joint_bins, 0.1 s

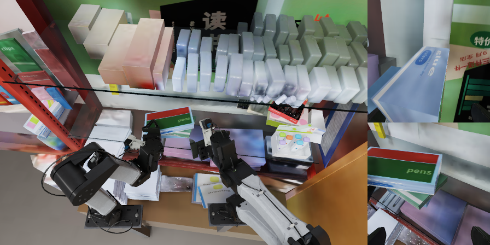R joints 27 42 20 -7 3 3, 257 -110 149, 80 35 -49, 39 -92 -2, 92. L joints -42 91 16 54 -40 -106, 323 82 102, 96 -1 -26, 26 3 96, 92. Camera -133 -47 877, 53 1 -85, -2 -100 -2

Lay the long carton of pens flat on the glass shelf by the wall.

128 127 128 127 128 128 255 127 128 128 130 127 127 255
